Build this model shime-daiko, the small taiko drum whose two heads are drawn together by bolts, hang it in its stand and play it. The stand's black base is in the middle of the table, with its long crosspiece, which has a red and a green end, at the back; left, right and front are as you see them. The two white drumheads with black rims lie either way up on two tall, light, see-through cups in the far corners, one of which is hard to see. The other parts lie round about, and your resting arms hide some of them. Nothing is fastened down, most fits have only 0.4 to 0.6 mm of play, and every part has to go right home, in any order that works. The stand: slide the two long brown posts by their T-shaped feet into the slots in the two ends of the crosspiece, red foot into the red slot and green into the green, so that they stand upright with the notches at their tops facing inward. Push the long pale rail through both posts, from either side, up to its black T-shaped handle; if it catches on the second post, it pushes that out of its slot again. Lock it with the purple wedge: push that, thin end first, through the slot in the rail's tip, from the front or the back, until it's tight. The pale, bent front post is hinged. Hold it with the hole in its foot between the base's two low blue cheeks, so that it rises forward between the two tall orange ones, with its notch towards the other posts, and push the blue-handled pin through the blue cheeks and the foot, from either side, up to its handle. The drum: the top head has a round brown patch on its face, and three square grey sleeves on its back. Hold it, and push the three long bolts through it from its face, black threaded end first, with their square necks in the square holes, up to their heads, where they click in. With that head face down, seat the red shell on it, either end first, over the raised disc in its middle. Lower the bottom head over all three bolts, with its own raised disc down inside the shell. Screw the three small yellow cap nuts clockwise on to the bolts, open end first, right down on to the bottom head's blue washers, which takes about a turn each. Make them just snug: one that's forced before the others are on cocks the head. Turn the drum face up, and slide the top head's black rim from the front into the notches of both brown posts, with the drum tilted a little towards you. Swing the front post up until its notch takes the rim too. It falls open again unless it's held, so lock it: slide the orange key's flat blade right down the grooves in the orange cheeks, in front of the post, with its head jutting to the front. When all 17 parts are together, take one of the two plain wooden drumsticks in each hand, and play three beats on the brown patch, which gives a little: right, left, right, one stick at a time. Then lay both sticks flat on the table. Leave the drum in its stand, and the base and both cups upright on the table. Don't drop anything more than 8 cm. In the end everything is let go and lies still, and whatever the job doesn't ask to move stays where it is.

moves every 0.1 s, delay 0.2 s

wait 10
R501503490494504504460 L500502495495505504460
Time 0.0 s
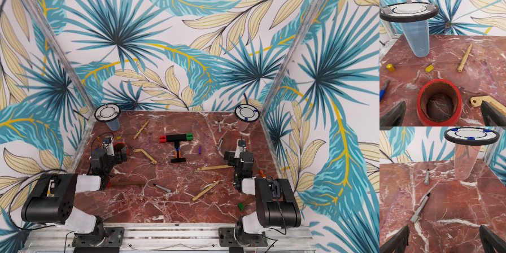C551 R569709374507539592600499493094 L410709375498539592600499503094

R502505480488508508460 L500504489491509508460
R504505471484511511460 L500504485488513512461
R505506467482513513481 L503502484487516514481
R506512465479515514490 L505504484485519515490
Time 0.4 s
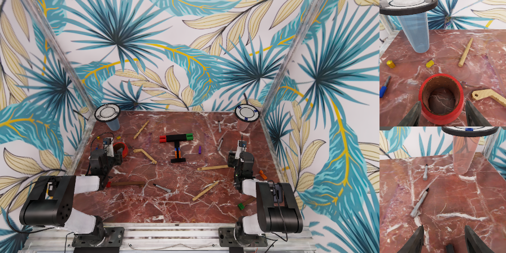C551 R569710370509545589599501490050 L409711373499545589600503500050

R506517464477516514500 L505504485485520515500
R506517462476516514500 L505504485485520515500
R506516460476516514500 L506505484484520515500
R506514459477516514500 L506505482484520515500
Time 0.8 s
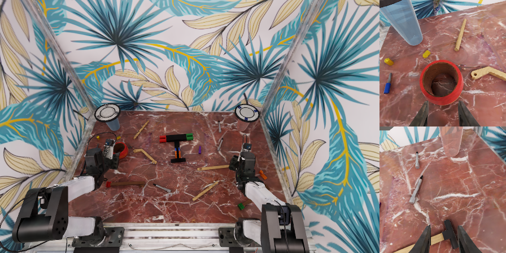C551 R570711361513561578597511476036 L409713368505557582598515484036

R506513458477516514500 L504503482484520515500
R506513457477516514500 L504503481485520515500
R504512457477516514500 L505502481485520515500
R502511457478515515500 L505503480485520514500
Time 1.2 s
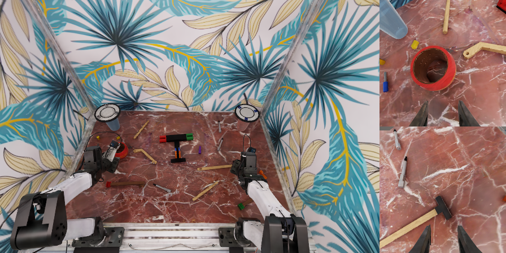C551 R572714351514577562590516460036 L410715363509571570590524465036

R501509457478515515500 L504502480484520514500
R500508457478515515500 L503501479484519515500
R499507457478515516500 L503502479484519515500
R498509456477514516500 L502505477483519515500
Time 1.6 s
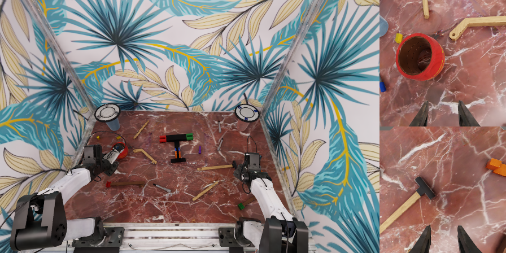C551 R574717341512589543581517444036 L410716357510581558579529446036

R497510454476514516500 L501507476482518516500
R495510454476513516500 L500507476482518516500
R495508454477513516500 L500507476482518516500
R494507454477513517500 L499506476482518516500
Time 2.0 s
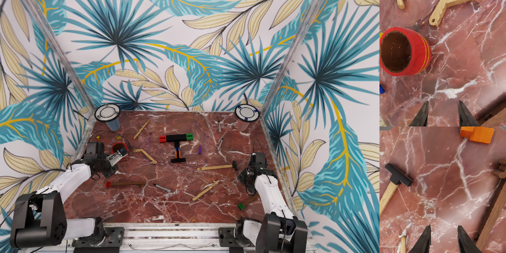C551 R575719330505597524570514430036 L411717352507590544564530430036

R494505454477513517500 L498505476481518516500
R492504454476513517500 L498505475481518516500
R491503456477512517500 L497504476482517516500
R490501465482508514500 L497503480486513512500
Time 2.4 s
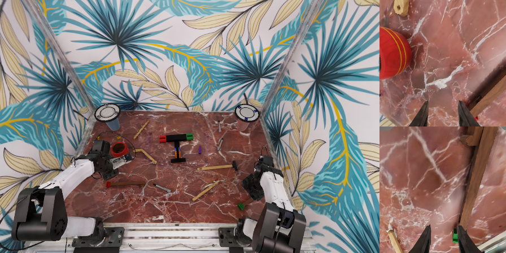C551 R577722320494600506556508418036 L412719347499596529547526416036

R489498475488504510500 L496502479485513512500
R489496484493500507500 L496502479484514513500
R490495488494500506500 L497502478483515514500
R491495489495500505500 L497502478484514514500
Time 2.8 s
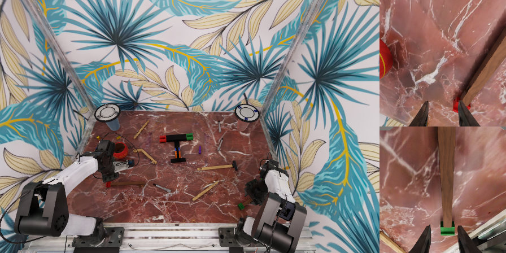C551 R577723313485599494548502412036 L412721342492598518533520408036

R491496489495500505500 L496500479485512512500
R492497489495500504500 L495498484489509510500
R494498491496500503500 L495498485489508509500
R496499494497500502500 L495498485489509509500
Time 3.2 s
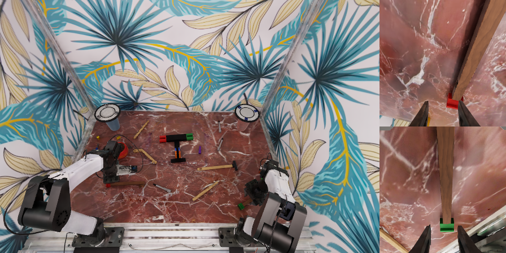C551 R576722312483598492548501412036 L412722338483598509519512403036

R498499497 L496499484488509510500
L496499483488509510500
L496498486490507508500
L496497489492505506500
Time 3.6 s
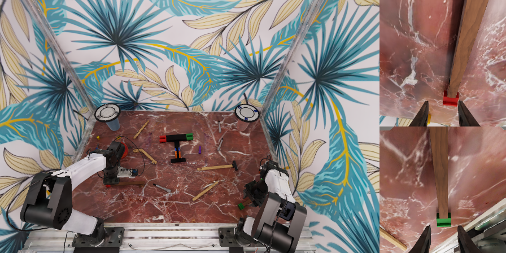C551 R575722310481597489548500412036 L412723336477597505511507401036

L496496491493503504500
L496496492494502503500
L497496492494502503500
L497496491494502503500
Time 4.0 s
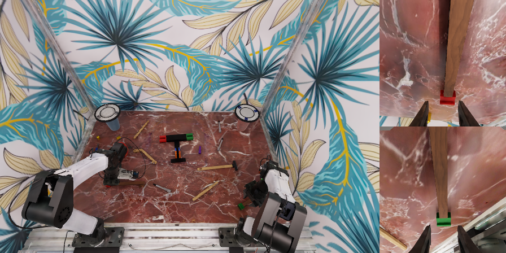C551 R574722310480597489548500412036 L412723335474597503508505400036

L497497492495502503500
L498498493496501502500
L498500495497501501500
L499500498
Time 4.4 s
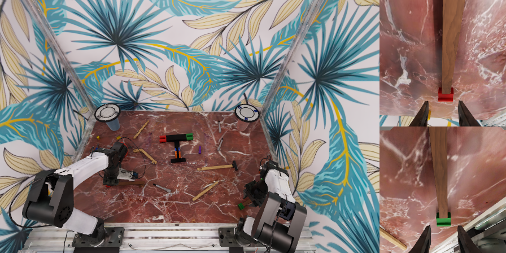C551 R574722310480597489548499412036 L411722334472596500506502400036

hold
hold
hold
hold
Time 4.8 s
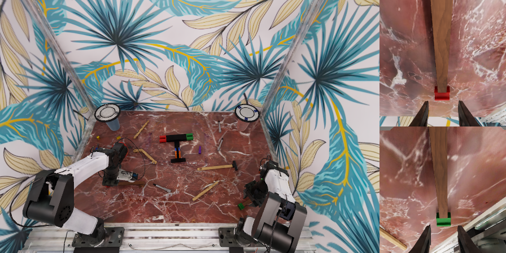C551 R574722310480597489548499412036 L411722333472596498505499400036

R500508501501499500500 L500508501
R500514501 L500514502
R499519501501498500500 L500518502
R498518498 L499517501
R497516498 L498516499
R498513498 L498515499
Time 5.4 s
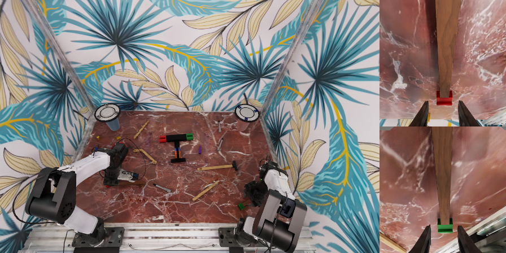C551 R575725311481598490548500412036 L411725334472596498505499400036

R497513497 L498515498
R496513496 L498515498
R496513496 L497515498
R496513496 L497514497
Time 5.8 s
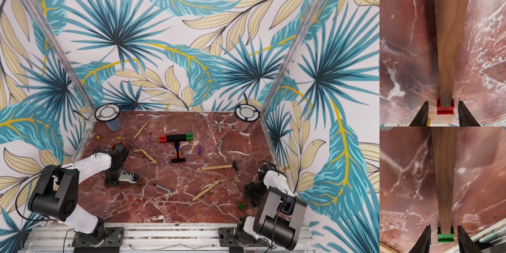C551 R575728311481598490548501412036 L411728334472596498505499400036

R496510496 L497511497
R496507496 L497508497
R496504496 L497506497
R496504495 L497506496
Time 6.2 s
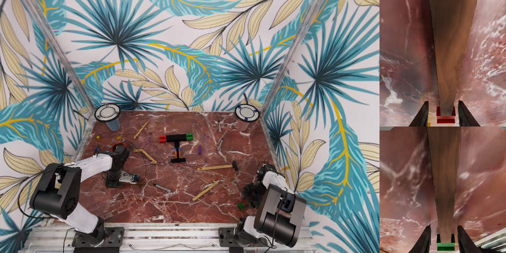C551 R575731311481598491548501413036 L411730334472596498504500400036

R496504495 L497506496
R496503495 L497505496
R498501498 L499503498
hold
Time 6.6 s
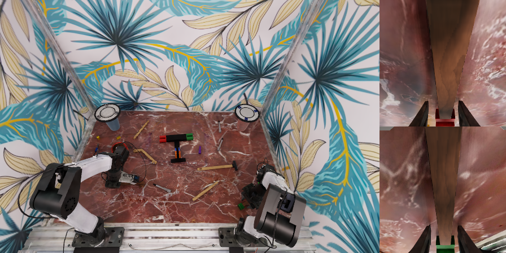C551 R575731310481598490549501413036 L411731334472596498505500400036

hold
hold
hold
R500500500500500500464 L500500499500500500463
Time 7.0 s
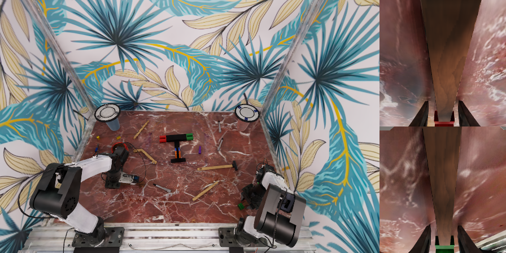C551 R574732310481598490549500413036 L410732333472596499505500400036

R500500500500500500464 L500500500500500500463
R500500500500500500485 L500500501500500500485
R500500499500500500487 L501500501500500500487
R500500499500500500487 L500500501500500500487
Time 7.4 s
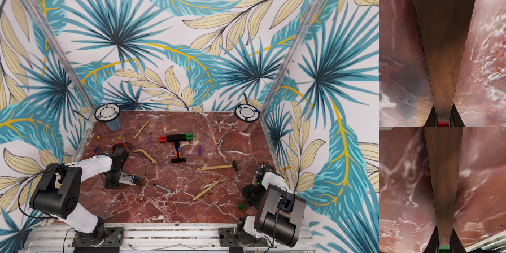C551 R574732310481598490549501413013 L410732333472596498505499400013

R500500499500500500487 L501500501500500500487
L501500501
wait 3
R500480499 L500480501
R500460499 L500460501
R494457513505496497490 L506458509505496496490
R488464527510493494490 L511464516510492493490
R484480525509493494490 L511480511509491492490
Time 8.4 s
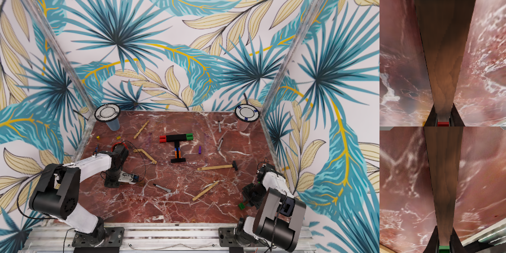C551 R574726311482598491549502413014 L411727334472596498505500400013

R484484528510495493490 L514487513509489490490
R487483537514495492490 L517486519512487488490
R491482540516496491490 L517485522513488488490
R493480545519496490490 L519483528516487487490
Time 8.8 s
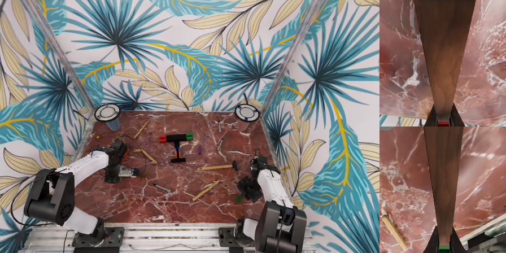C551 R568720317486599497559506420014 L413723338476597503513507401013

R493479548521496489490 L521481530518487486490
R494480545519496490490 L520481529517488487490
R493478550521496489490 L521479532519487487490
R492477553523496489490 L522478534520487486490
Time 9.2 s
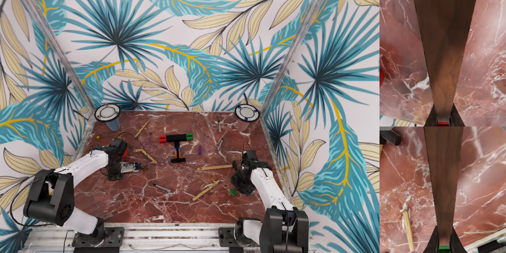C551 R562717325492599508567511427014 L416721342484598510525514404013

R492478550521496490490 L521479532519488487490
R492477553522496490490 L523477534519488486490
R491476557523496489490 L524477536520487485490
R491477553523496490490 L522477533519489486490
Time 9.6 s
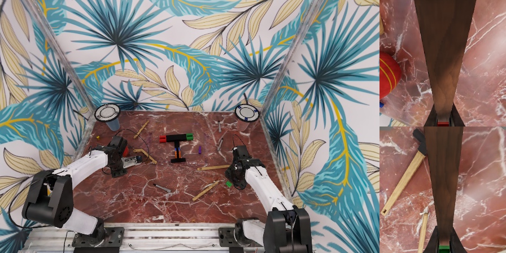C551 R558714334498598521574516435014 L420720348490598520538522410013

R489476556524495490490 L523475536521488486490
R488475559526495490490 L524474537521488485490
R489475556524495491490 L523475534520489486490
R487475560526494491490 L523474534521488486490
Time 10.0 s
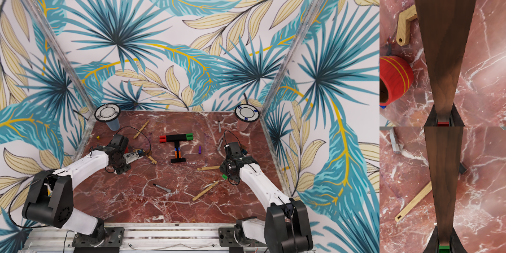C551 R554713344504594534581517444014 L424718354495595530550528418013

R486474563528493491490 L523474535521487485490
R486475559526494491490 L520476532520489486490
R484476561527493491490 L519477533520488486490
R483478563529493491490 L520478533521487486490
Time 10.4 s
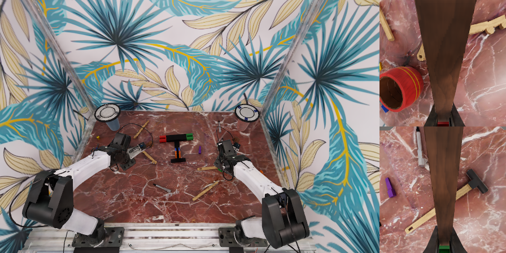C551 R549713355507588546587518453014 L429715361500591542561533428013

R484478558527494492490 L520479530519489487490
R483479559528493492490 L519479532520488487490
R483481559529493492490 L518480535520486487490
R485482554527494493490 L516481532519487488490
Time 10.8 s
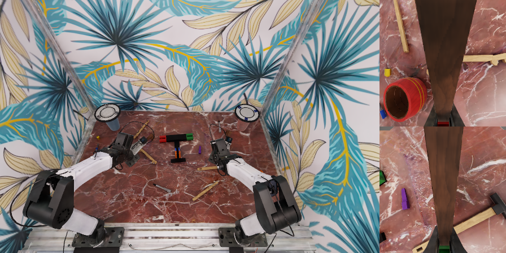C551 R544714366508580559592517465014 L434713368504584554572535440013

R483483553528493492490 L517479533520487487490
R481480556530492492490 L516477535521486486490
R483478552528494493490 L515477533520487488490
R482478553529493493490 L516478534521486487490
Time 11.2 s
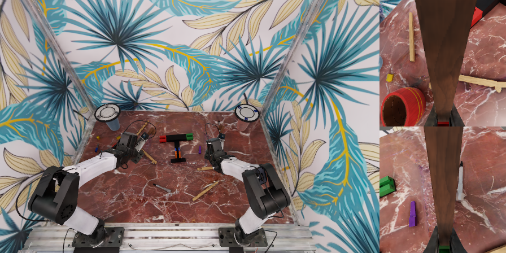C551 R540718377507570571596514476014 L438712374504577563581534452013

R480474556531493494490 L516477536523485486490
R481472552530494495490 L514476534522487487490
R479469556531493495490 L513478535523486486490
R479468558532492495490 L513479537524485485490
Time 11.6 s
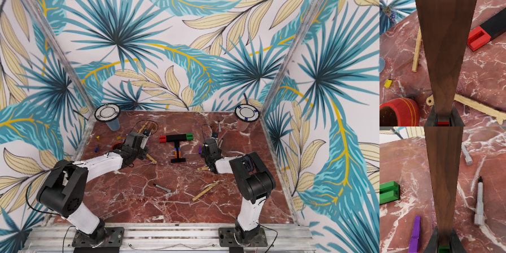C551 R536724387505560580599508488014 L442713380502570571588532466014

R482470551529494496490 L512479533522487486490
R481474549528493495490 L512481533523487486490
R479479547527491494490 L511480535526486484490
R481479543525492495490 L510479532525487485490
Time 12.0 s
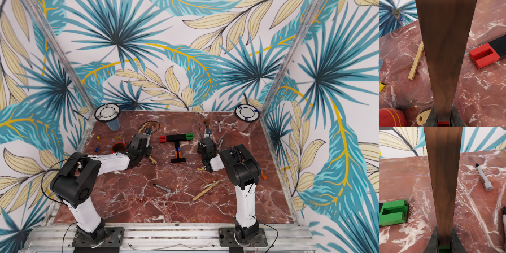C551 R530724400501544590600502498014 L445717387499562578594528480014

R476484527519494497490 L509482533526486484490
R472488511513497499490 L509481535528484483490
R473489506510499501490 L510484537530482481490
R475489504508499501490 L510483537530483481490
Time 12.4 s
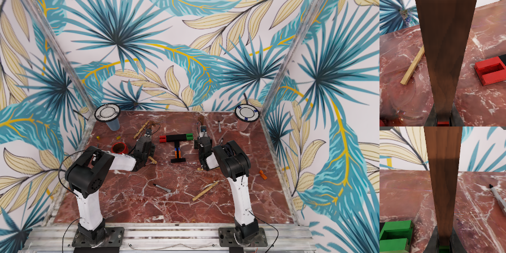C551 R525724410496529596600496505014 L446722392493553585597522494014

R484489504506500501490 L507483528525486484490
R493489505506502502490 L509485517518491488490
R497489506506502502490 L512487510512495492490
R497489506506502502490 L516488507508498495490
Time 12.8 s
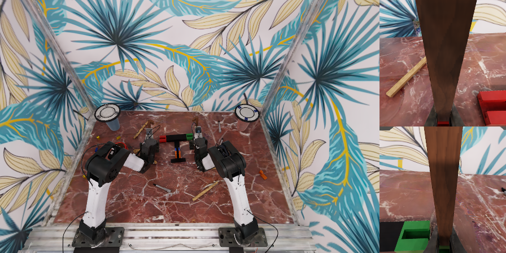C551 R518724409493527596600496508014 L449724401486535593599509512014

R497489506506502502490 L517489506506499496490
R497489506506502502490 L516490505505500496490
R497489507506502502490 L515490505505500497490
R498489506505502502490 L514490505505500497490
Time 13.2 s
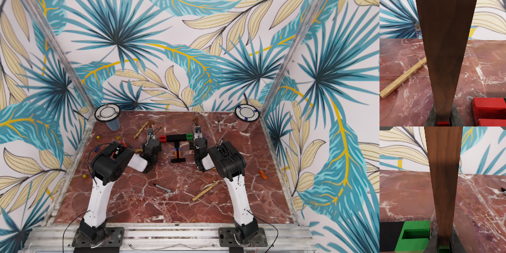C551 R518724410494527596600496508014 L451724402484531594599506515014

R499489504504501502490 L515490505504500497490
R500489503504501502490 L514490505504500497490
R500490503504501501490 L511490504504500498490
R500490503504501501490 L508490504504500498490
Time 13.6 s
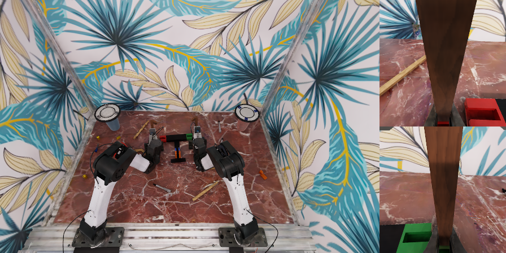C551 R517724410495525597600496507014 L454724403484530594599505515014

R500492503503500501490 L506490503503500498490
R500495501 L506490503503500498490
R500497501 L506490503503500498490
L505490503503500498490
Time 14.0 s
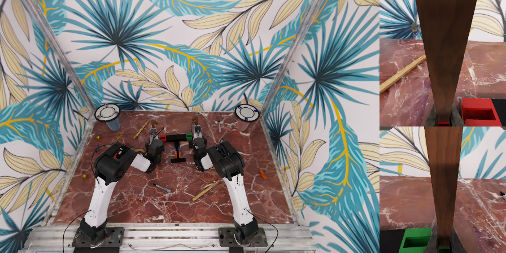C551 R517722411495522597600497506014 L455724403484530594599505516014

L503491504503500498490
L501491503503500498490
L500493503503499498490
L500493502503499499490
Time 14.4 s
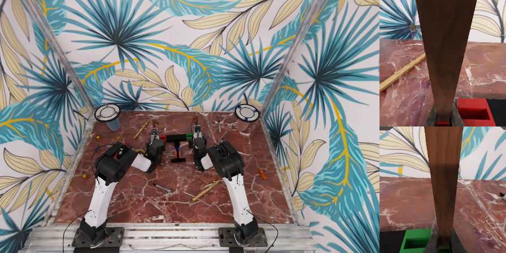C551 R517722411495522597600497506014 L457724403485530594599504515014

L500494502
L500494502
L500496501
L500497501
hold
